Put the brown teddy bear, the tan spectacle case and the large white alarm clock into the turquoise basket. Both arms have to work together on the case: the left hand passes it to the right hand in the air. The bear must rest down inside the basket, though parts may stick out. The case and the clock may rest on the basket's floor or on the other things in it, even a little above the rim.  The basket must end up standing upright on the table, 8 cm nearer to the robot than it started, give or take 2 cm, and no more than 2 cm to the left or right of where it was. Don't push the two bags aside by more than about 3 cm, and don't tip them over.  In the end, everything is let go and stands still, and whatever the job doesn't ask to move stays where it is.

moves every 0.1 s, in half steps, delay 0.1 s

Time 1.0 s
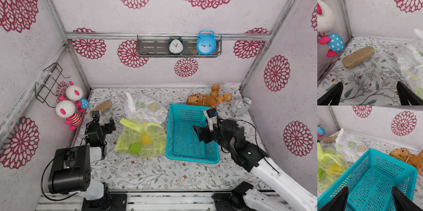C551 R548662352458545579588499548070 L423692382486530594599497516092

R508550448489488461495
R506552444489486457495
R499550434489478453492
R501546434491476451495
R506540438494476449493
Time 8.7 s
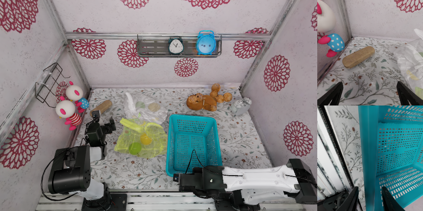C551 R546698303507592539511461591039 L423692382486531594599497516092

hold
hold
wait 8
R498494500504500506500
R496488498503500510500
R496474496505500520500
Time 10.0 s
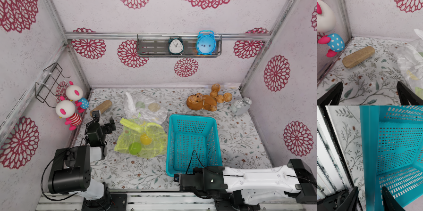C551 R546697302505592539511461591039 L423692382486531594599497516092

R496466494506502528500
R497454492507504537500
R497448490507504543500
R498446498505512544500
R502450506501520542500
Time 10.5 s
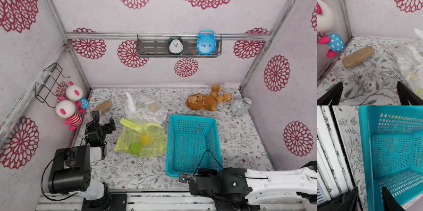C551 R545689300483590541518462591039 L423692382486531594599497516092

R506462523500534534500
R507472537496544526500
R511482549495552520500
R508482553495554518500
R504480552493554518500
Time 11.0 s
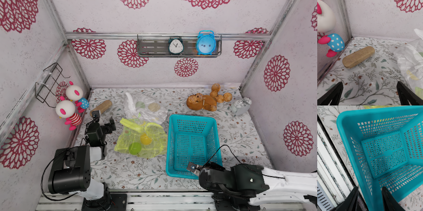C551 R548683305477586545544468584039 L423692382486531594599497516092

R502478552493554518500
R502478552493554516500
R501480548493552518500
R500482550493552518500 L498500504496500504500
R504482552493552518500 L497500510492500505500
